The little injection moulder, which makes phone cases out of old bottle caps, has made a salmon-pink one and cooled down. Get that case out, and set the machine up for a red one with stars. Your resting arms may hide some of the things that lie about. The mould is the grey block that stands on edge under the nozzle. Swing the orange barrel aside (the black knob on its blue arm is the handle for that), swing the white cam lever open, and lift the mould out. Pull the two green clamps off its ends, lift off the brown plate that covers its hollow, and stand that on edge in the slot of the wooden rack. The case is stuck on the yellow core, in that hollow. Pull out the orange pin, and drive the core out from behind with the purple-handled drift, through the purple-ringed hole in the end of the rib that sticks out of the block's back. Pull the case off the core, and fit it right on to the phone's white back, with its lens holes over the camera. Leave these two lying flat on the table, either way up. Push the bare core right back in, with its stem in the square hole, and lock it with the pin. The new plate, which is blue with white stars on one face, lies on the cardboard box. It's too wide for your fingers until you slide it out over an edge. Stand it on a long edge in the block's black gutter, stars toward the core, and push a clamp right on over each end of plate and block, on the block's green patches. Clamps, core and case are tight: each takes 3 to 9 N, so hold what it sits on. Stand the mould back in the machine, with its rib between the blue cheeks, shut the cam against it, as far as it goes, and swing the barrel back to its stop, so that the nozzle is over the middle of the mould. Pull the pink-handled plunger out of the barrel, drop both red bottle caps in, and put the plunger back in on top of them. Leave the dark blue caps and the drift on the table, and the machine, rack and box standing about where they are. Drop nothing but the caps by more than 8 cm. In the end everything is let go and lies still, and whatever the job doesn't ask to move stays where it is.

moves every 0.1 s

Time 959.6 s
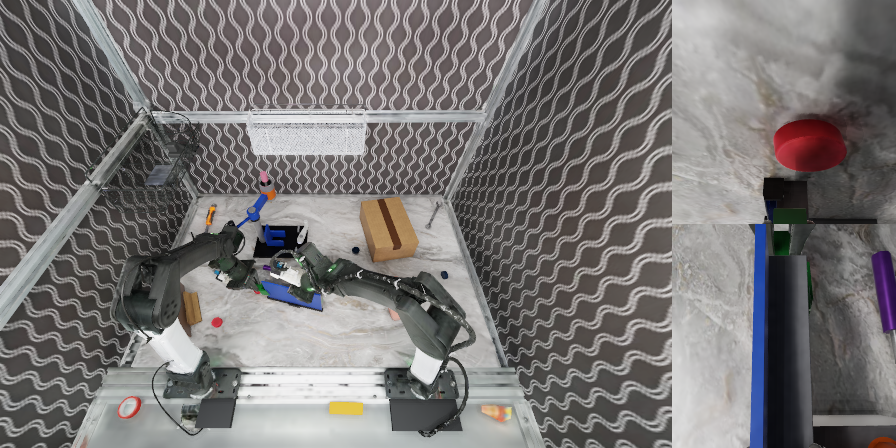C552 R464695338437576514524502597022 L437712346542590490523500597011

R509514494497501495490 L502507497500500503490
R509514495497501495490 L501508497500501504490
R509514495497501494490 L501505494500501507490
R509514494497501494490 L501503492500501511490
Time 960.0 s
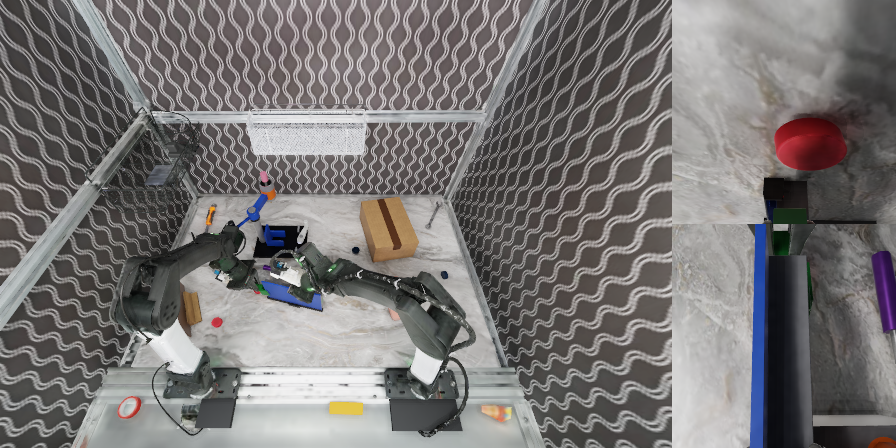C552 R464695338437576514523502597022 L437711346539592491523500597011

R509514494497501494490 L503498496502501512490
R509514494497501494490 L505494500504501512490
R504510495498500497490 L510495498502501506490
R500506496499499499490 L516497497500502500490
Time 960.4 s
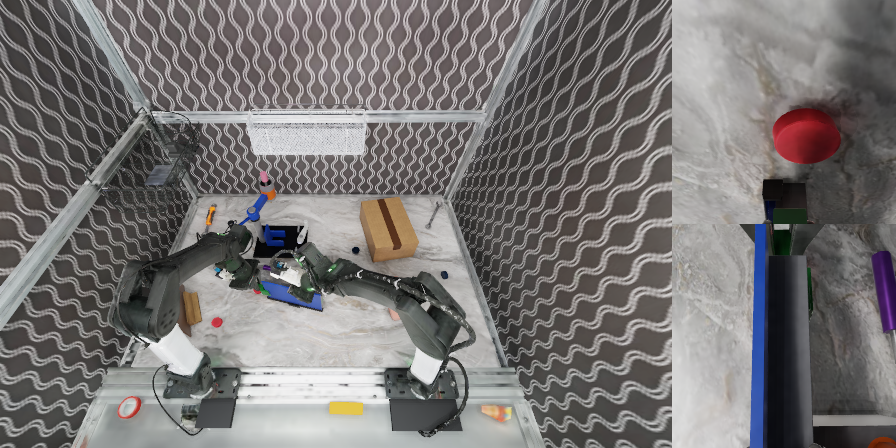C552 R464695338437576514523502597022 L437710346529596494524499597011

R496503497500499501490 L521496495499502495490
R493500498501499502490 L524494494498503493490
R491498499501499503490 L526492493498503491490
R488495501502498505490 L531490492498503489490
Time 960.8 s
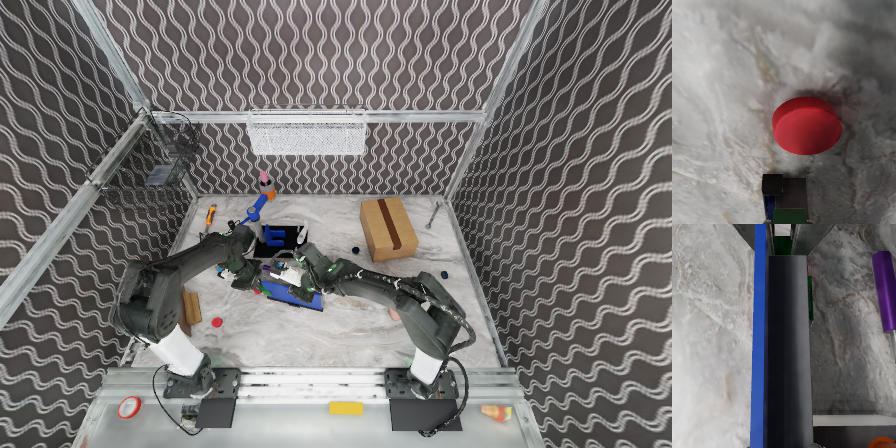C552 R464695338437576513523502597022 L439710345527596494525499597011

R488495501502498505490 L531490492498503489490
R488496500502498505490 L530491492497503488490
R493499500501499503490 L523492494498502491490
R496501500500500501490 L517494496499502493490
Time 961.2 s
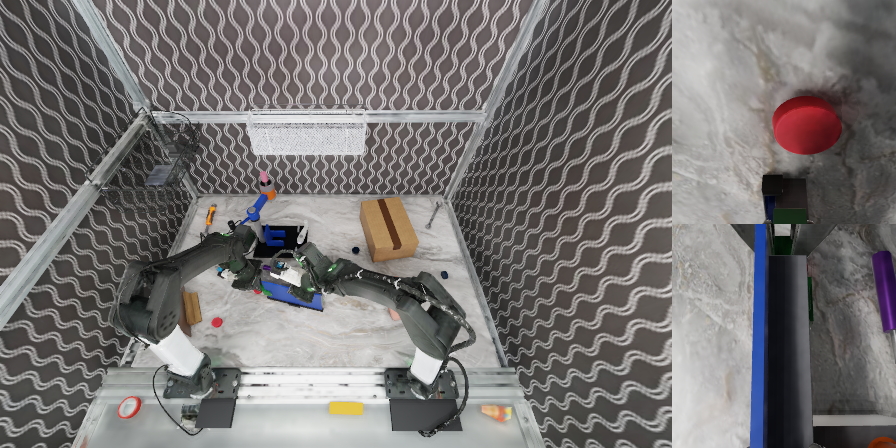C552 R464695338437576513523502597022 L439710345526597495524499597011

R499503499500500500490 L513495497499501495490
R500504499 L511496498499501496490
R502505499499501499490 L508496499500501497490
R503506499 L505497500500500499490
R504507498498501497490 L502498501500500500490
R505508497498501497490 L500498501501500501490
R507509496498501496490 L497499502501499503490
R506509497498501496490 L496499502501499503490
R506509497498501497490 L496499502501499503490
R506509496498501497490 L497499502501500503490
R505509496498501497490 L497499502
R505509496498501497490 L497499502
R505509496498501497490 L497499502
R506509496498501497490 L497499502
R506509496498501497490 L498499502
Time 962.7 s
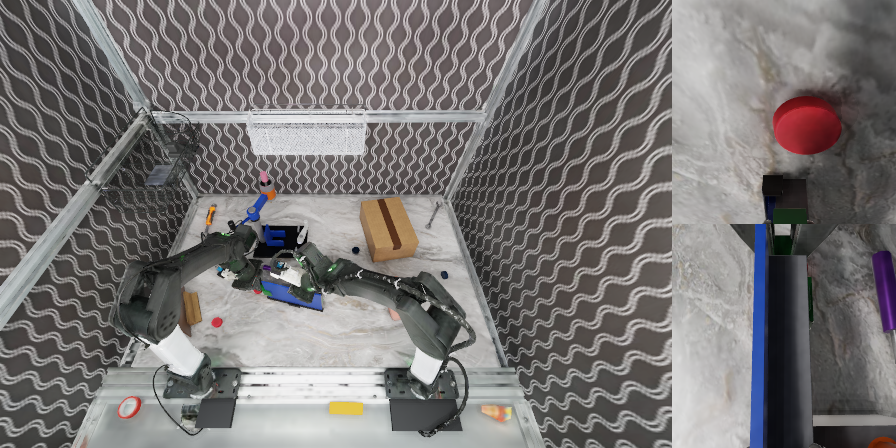C552 R464695338437576513523502597022 L439710345524597495524499597011

R505509496498501497490 L498499502
R505509496498501497490 L498499502
R505509496498501497490 L498499502
R506509496498501497490 L498500502
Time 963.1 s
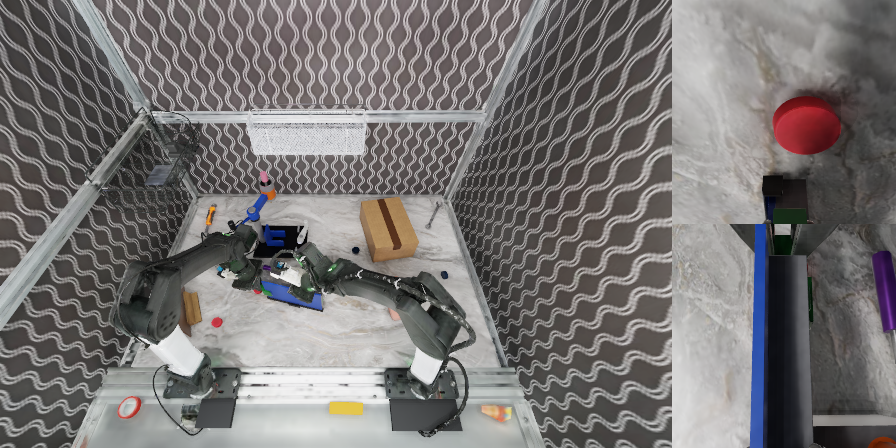C552 R464695338437576513523502597022 L439710345524597495525499597011

R506509496498501497490 L498500502
R505509496498501497490 L499500501
R505509496498501497490
R506509496498501497527 L500500501501500500523
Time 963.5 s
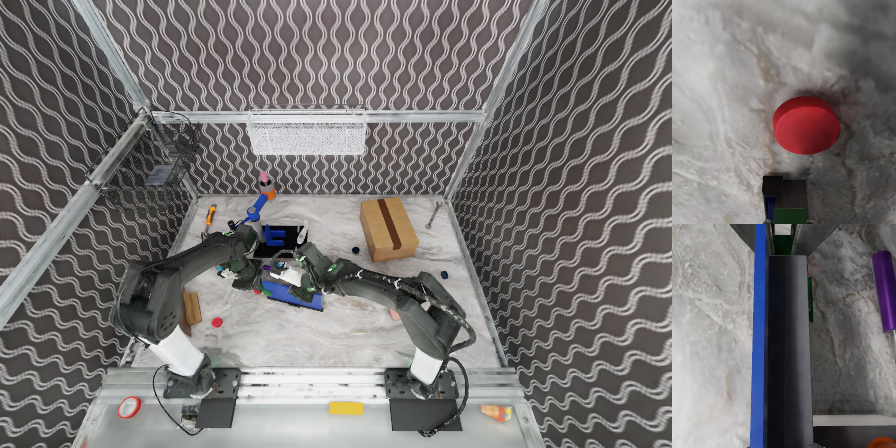C552 R465696338438577513523503597025 L439710345523597495525499597013

R505509496498501497527 L500500501501500500523
R502505498499501498519 L500500500500500500518
R496497505
R497497505502501501500 L503499499
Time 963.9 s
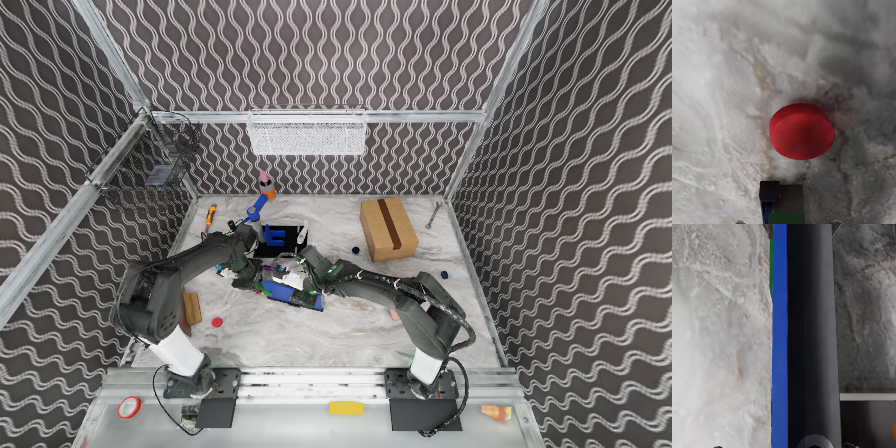C552 R466698335441580509523505597048 L438710346522598496525498597033

R497497506502501502500 L503500498
R503474502502500502500 L496483499
R510452499502499503500 L489466500499501498500
R516434502503498505500 L492450498499500498500
R513414510507496512500 L498443493498500497500
